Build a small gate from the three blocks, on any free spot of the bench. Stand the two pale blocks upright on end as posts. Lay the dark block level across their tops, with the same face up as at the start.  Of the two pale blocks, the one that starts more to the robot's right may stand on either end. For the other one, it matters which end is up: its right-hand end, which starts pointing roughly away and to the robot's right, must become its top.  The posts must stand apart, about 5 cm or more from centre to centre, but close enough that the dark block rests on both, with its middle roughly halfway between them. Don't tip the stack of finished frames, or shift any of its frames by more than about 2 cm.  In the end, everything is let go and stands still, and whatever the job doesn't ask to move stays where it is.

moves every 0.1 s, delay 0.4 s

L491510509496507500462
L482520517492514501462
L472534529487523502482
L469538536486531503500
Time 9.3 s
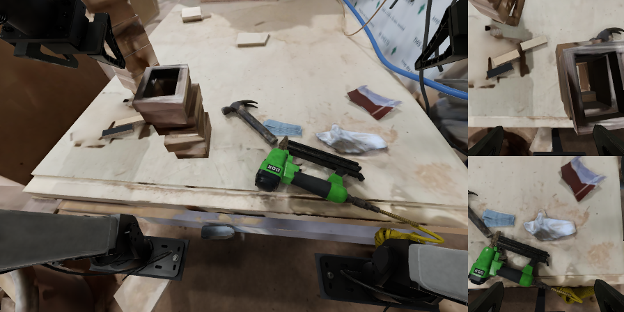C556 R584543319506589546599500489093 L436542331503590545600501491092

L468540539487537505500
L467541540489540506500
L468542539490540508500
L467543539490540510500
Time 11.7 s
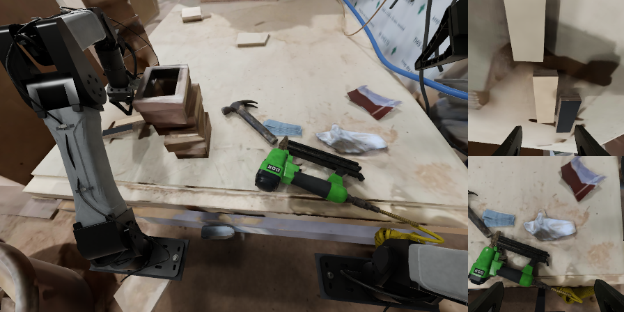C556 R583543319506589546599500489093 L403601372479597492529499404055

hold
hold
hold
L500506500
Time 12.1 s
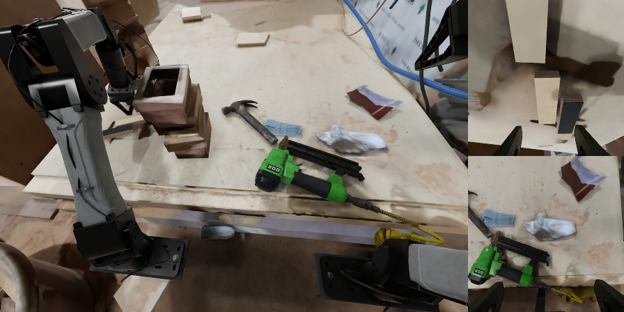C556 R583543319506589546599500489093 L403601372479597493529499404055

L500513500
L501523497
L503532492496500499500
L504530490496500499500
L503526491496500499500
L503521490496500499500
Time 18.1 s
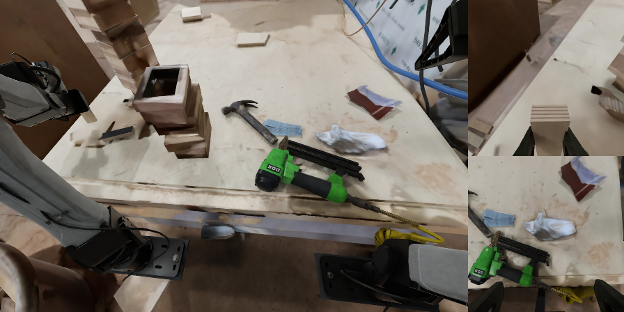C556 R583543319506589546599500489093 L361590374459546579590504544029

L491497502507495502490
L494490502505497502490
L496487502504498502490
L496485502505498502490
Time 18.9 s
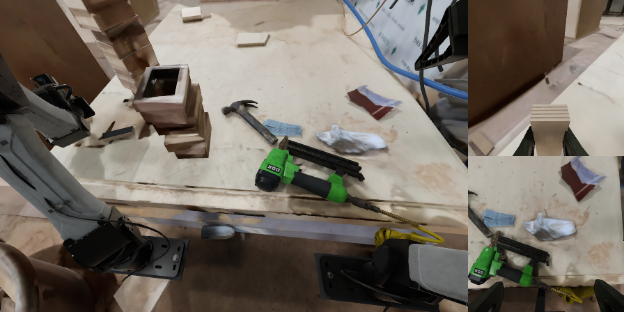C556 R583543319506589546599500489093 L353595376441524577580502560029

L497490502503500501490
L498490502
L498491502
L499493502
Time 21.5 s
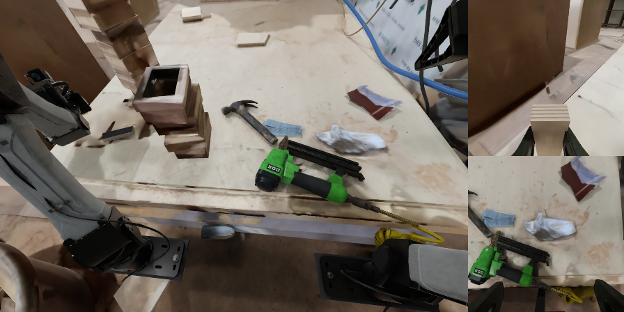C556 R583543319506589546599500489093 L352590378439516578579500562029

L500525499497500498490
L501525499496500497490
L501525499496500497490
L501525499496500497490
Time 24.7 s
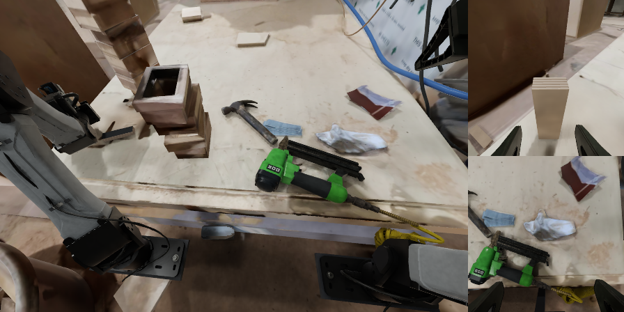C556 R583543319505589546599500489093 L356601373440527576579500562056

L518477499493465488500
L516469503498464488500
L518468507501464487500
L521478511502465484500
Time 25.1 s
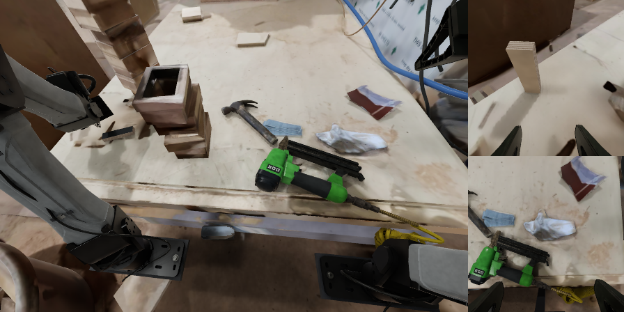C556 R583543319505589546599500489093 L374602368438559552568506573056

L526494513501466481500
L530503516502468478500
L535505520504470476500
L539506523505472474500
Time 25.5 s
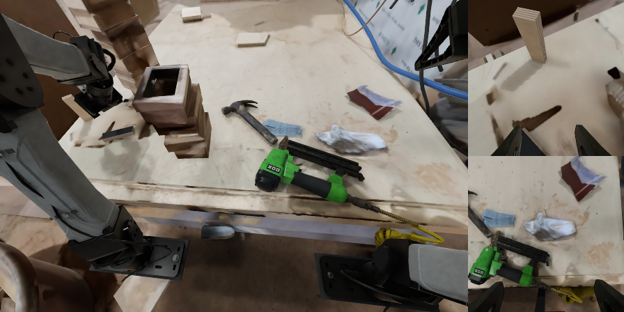C556 R583543319505589546599500489093 L383595367438574525547509588056

L543509524505473471500
L547513524505475469500
L550516524505476467500
L553516523506478466500
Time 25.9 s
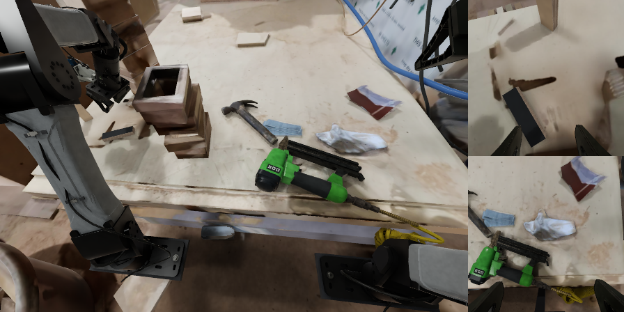C556 R583543319505589546599500489093 L393594370454589502521509597056

L555516523506479465500
L551514519505482467500
L546512517504484470500
L536510513503488476500
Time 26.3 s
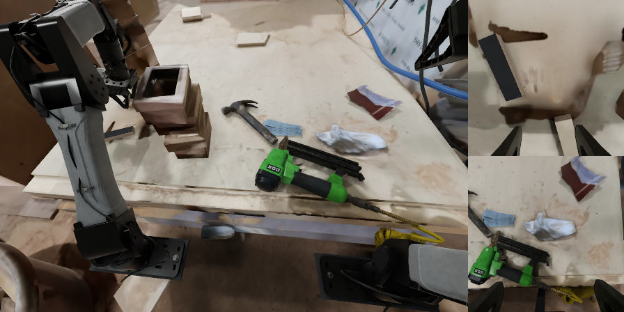C556 R583543319505589546599500489093 L406596376483598496499504600056

L528508510502491482500
L518508506500495488500
L511509501498497493500
L506509500498498496500
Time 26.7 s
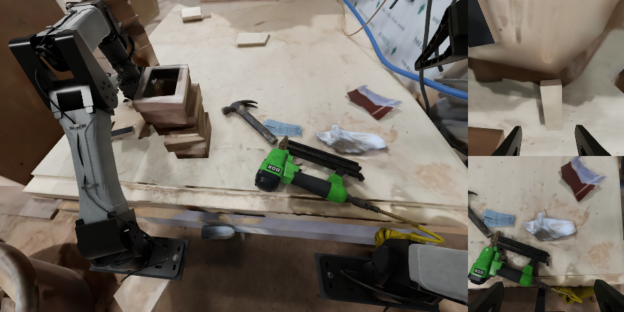C556 R583543319505589546599500489093 L421599381516599502481501598056

L504510499498499497500
L503510499497499498500
L503509498497499498500
L502508499
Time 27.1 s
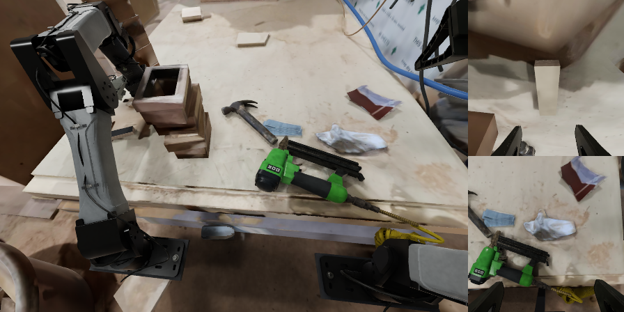C556 R583543319505589546599500489093 L424599383523597506478500597056

L501504500
L500502500
hold
hold
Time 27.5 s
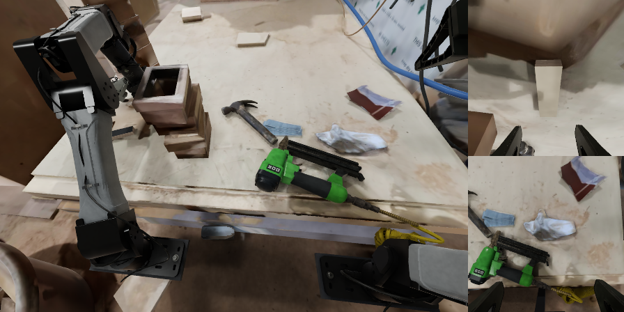C556 R583543319505589546599500489093 L425601383525597505477501597056

L499498501
L499495501
L500496501
L500496501
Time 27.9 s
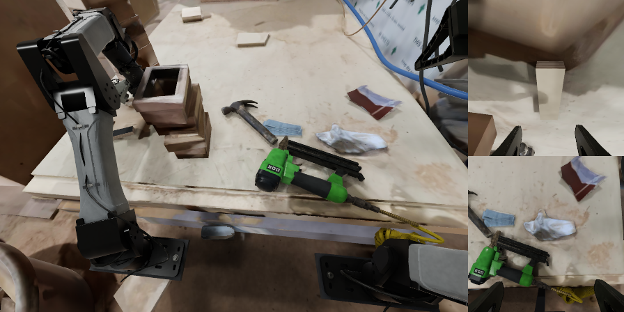C556 R583543319505589546599500489093 L425602383526597504476502597056

L500496501
L499497500
L500498500
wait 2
L499505500
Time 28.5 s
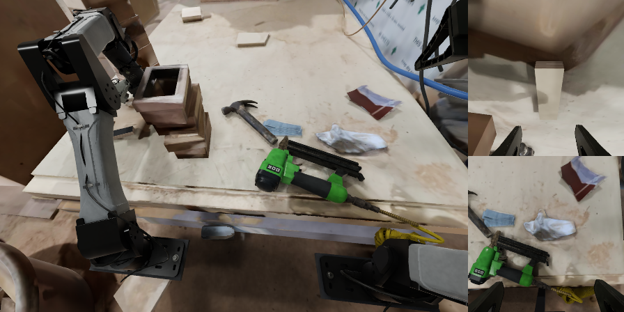C556 R583543319505589546599500489093 L425602383526597504476502597056

L499511501
L500520499
L501524497
L501523496
L501517496
L500509498
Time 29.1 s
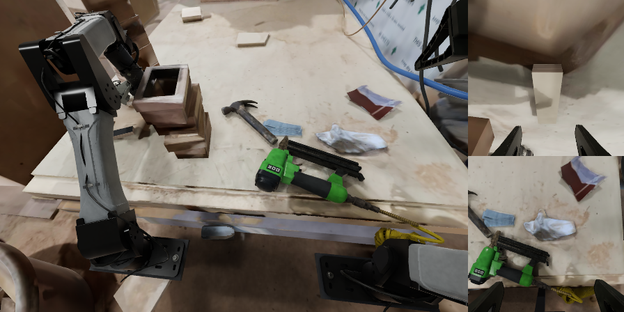C556 R583543319505589546599500489093 L425605384525597505476502597056

L500506497
L500503497
L501500497
L500498498
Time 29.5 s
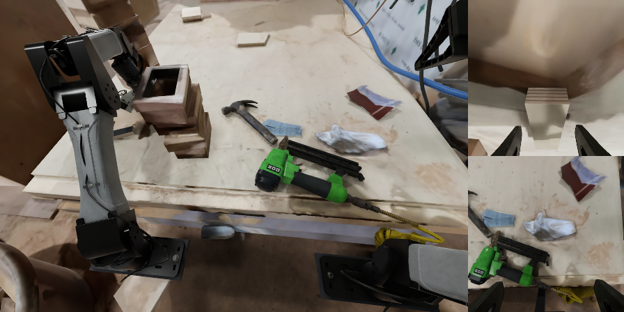C556 R583543319505589546599500489093 L425613384526597504476503597056

L500498498
L500498498
L501498498
L501497499
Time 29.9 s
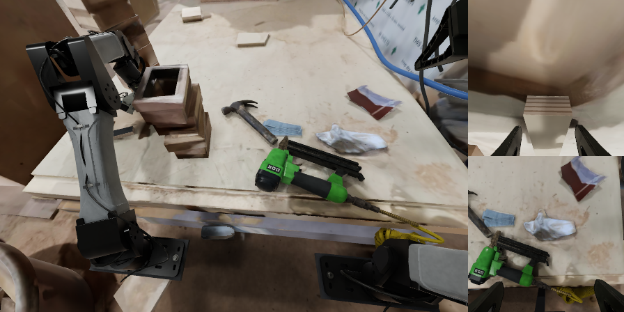C556 R583543319505589546599500489093 L425615384526597503476503597056

L500497499
L500497499
L500497499
L500497500
L499497501
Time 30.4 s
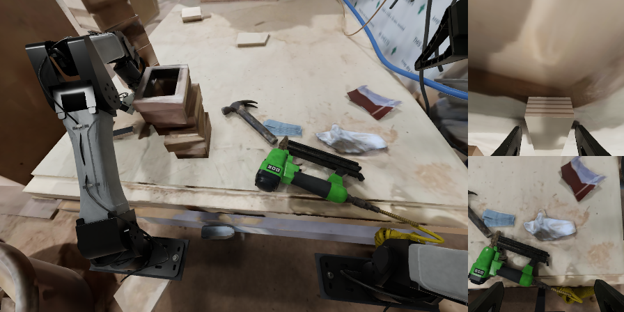C556 R583543319505589546599500489093 L425615384526597503476503597056

L499498501
L500498501501500500462
L500498501501500500462
L500499501500500500482
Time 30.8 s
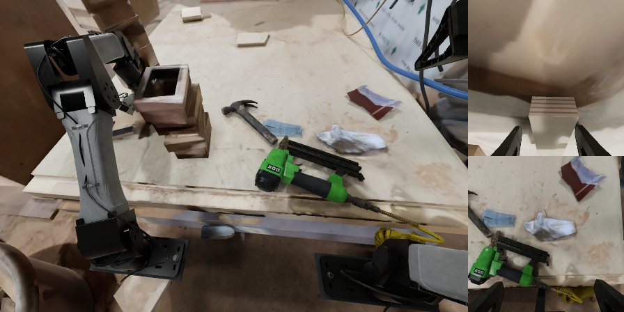C556 R583543319505589546599500489093 L425615383526597503476503597056

L500500500500500500490
L500501501500500500490
L500501500500500500490
hold
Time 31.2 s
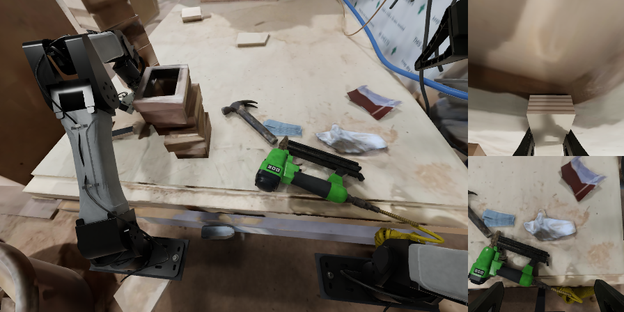C556 R583543319505589546599500489093 L425614383526597504476502597029

hold
L498485494500501501490
L497469487499502502490
L487452479499508509490
L476442475500513516490
L463453481502520524490
L453466485502524529490
L448483485501526532490
L446493482499526533490
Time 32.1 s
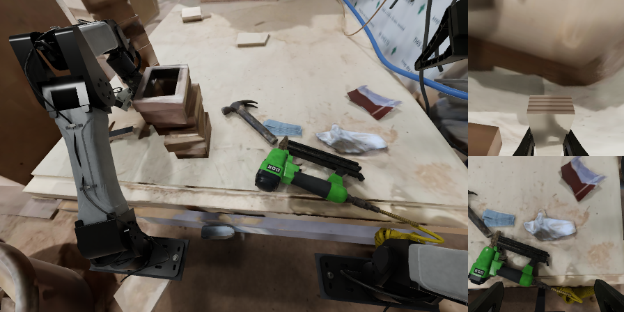C556 R583543319505589546599500489093 L425605378524597499480506598029

L445498480499526533490
L444497478499526533490
L443495477500525533490
L444493476501525533490
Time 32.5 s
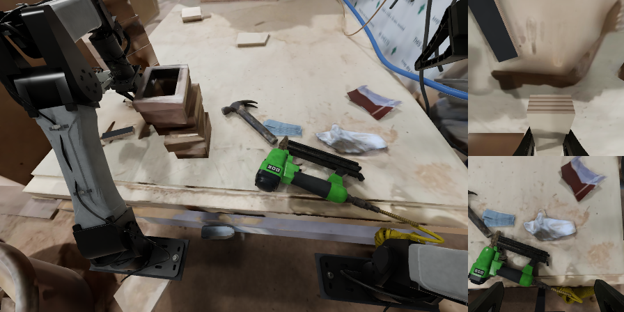C556 R583543319505589546599500489093 L415594374498600502501498600029

L446493475502525532490
L449495474501525532490
L451497473501525530490
L453499473501525529490
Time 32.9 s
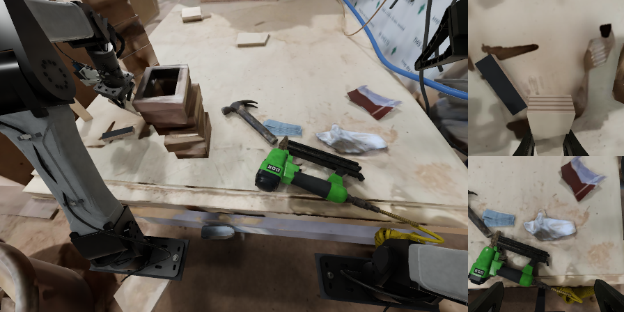C556 R583543319505589546599500489093 L401594371469594516527493596029

L456503475502525528490
L460506478504525526490
L466513485506524524490
L470518492508523523490
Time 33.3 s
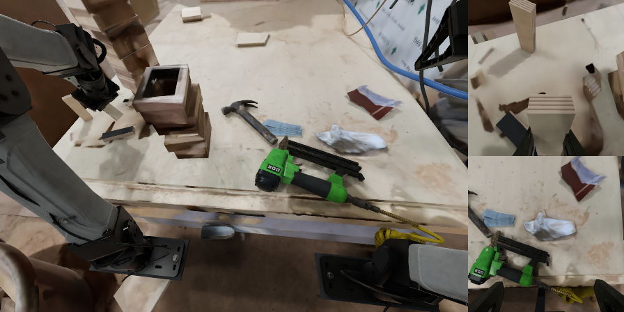C556 R583543319505589546599500489093 L385591367448575540550490586029

L478524501507519519490
L485539506504515514490
L493542508501511508490
L496537506499507505490
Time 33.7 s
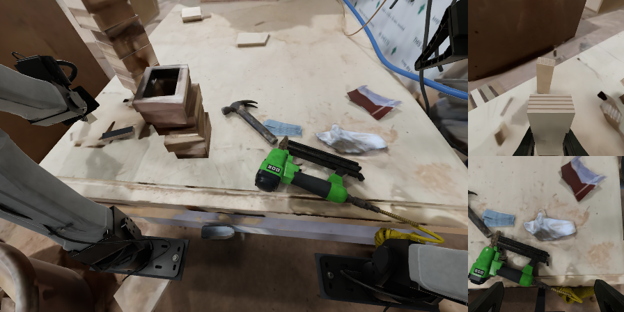C556 R583543319505589546599500489093 L367585362436540566570494572029

L498526502498504502490
L498520499497502501490
L497517497496501500490
L497518496496500499490
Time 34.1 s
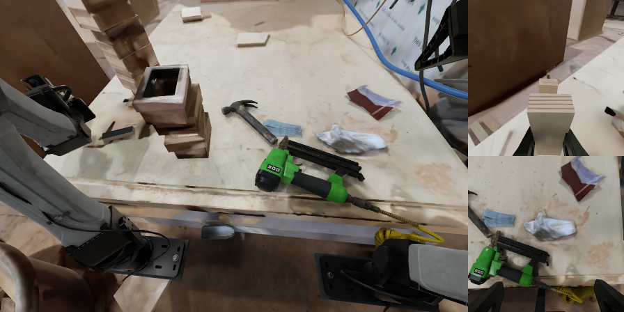C556 R583543319505589546599500489093 L363590364439524575577498563029

L497518496496500499490
L496518496496500499490
L497514496497500499490
L498508498
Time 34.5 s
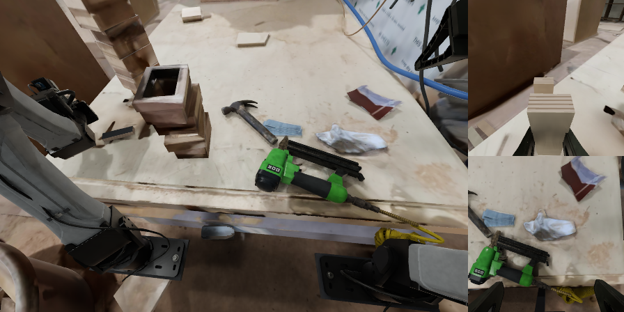C556 R583543319505589546599500489093 L363591366440522577579499561029

L500503499
hold
hold
hold
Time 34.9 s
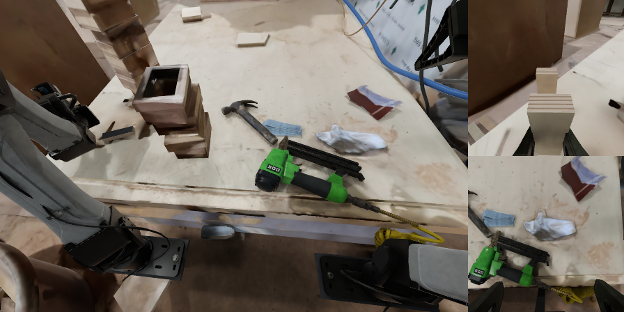C556 R583543319505589546599500489093 L362595365440525576579500561029

L500504500
L499507500
L499511500
L499513500
L499512500
L499511500
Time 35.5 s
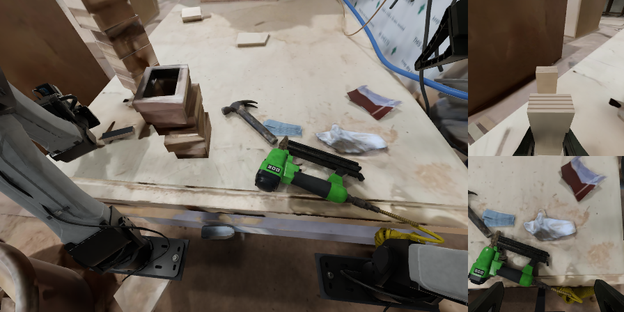C556 R583543319505589546599500489093 L363596365441525577579500561029

L499507500
L500505501
L500504501
L500504500
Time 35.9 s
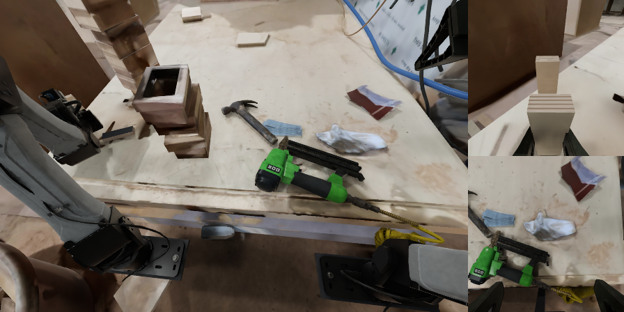C556 R583543319505589546599500489093 L362600365441525576579500561029

L500504500
L500504500
L500504500
L500504500
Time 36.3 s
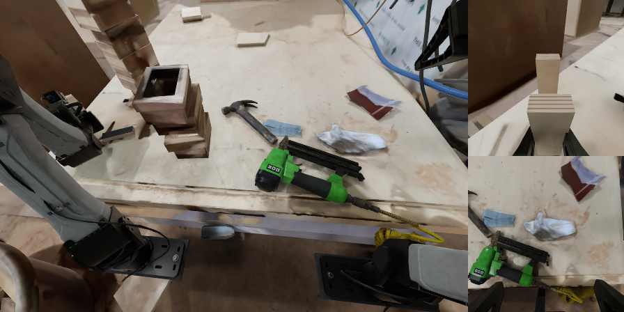C556 R583543319505589546599500489093 L362601365440524577579500561029

L500504500
L500504500
L500503500
L500503500
L500503500
L500503500
L500503500
L500503500
L500503500
L500503500
L500503500499500500528
L501503500499500500528
L500498500500500500517
L499484502503500503500
L499483502504500503500
L499483502503500503500
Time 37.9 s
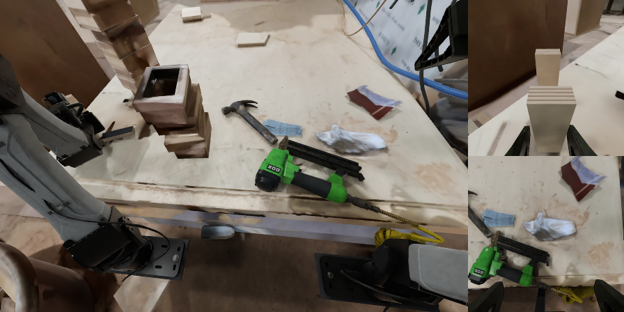C556 R583543319505589546599500489093 L362604364441527576579500561047

L499484502503500503500
L499486502503500502500
L507487491501500501500
L514488481499500499500
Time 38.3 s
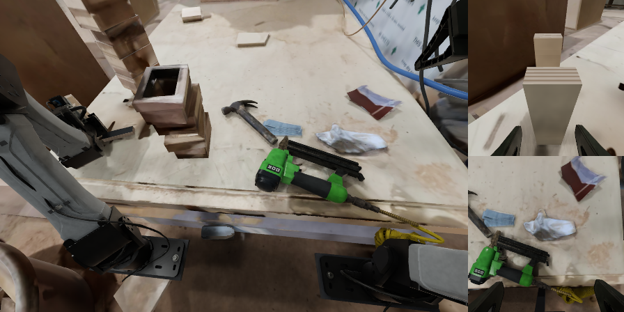C556 R583543319505589546599500489093 L362606364441529576579500561056

L523487475494493495500
L527489474489485490500
L524491482488477488500
L518491490489471488500
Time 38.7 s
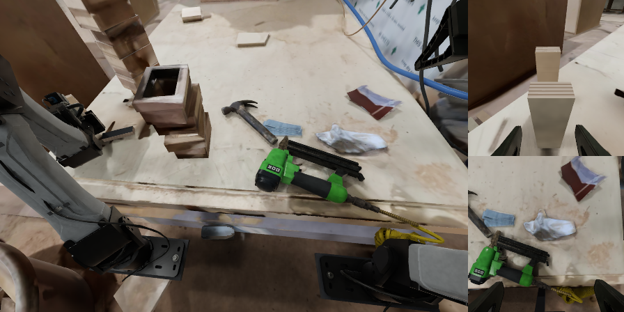C556 R583543319505589546599500489093 L364601362441526576579500561056

L509494494491466487500
L504487499494463488500
L503482501499462489500
L504482503501462489500
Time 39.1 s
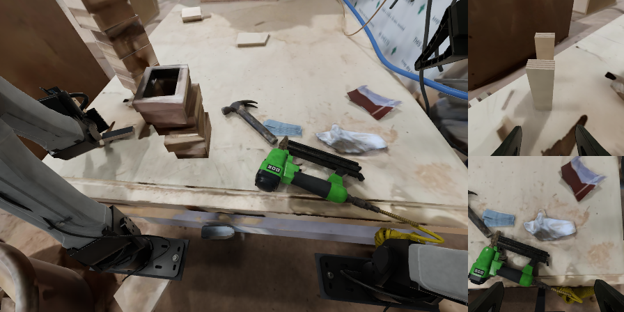C556 R583543319505589546599500489093 L374600356438546563572503569056

L506489504503462487500
L509500506503462486500
L511506507504462485500
L513508509505463484500
